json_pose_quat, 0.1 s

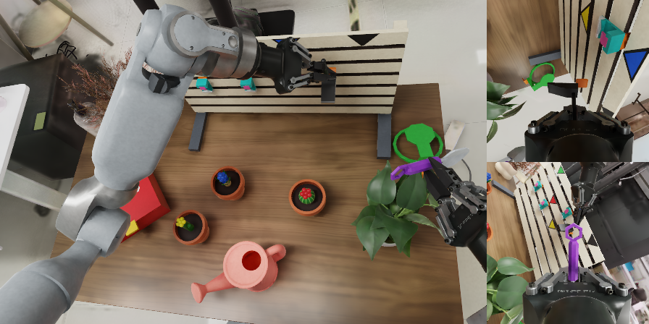R 384 -304 295, 87 41 -25, 41 -35 84, 16. L 566 -155 288, 24 -69 -68, 92 -4 38, 7. Camera 162 -186 857, 36 28 -89, 11 -96 -26
{"right": {"position": [0.384, -0.304, 0.295], "rotation": [0.183, 0.580, 0.539, 0.583], "gripper": 0.016}, "left": {"position": [0.566, -0.155, 0.288], "rotation": [0.377, 0.710, 0.579, -0.136], "gripper": 0.007}}

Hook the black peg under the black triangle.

{"right": {"gripper": 0.000}, "left": {"position": [0.565, -0.175, 0.296], "rotation": [0.377, 0.710, 0.579, -0.135], "gripper": 0.000}}
